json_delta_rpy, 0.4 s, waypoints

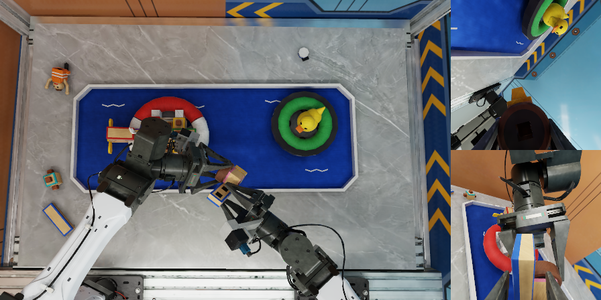R 269 -17 205, 60 79 -14, 72 -46 52, 37. L 320 -5 181, -6 -90 -42, 63 -36 69, 51. Camera 301 -10 860, 10 -1 -100, 1 -100 1

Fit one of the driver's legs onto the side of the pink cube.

{"right": {"position": {"x": -53.3, "y": -1.9, "z": 2.1}, "rotation": {"roll": -0.8, "pitch": 7.7, "yaw": 5.9}, "grip": 0.56}, "left": {"position": {"x": 7.0, "y": -2.6, "z": 12.7}, "rotation": {"roll": -1.5, "pitch": -3.2, "yaw": 0.0}, "grip": 0.11}}
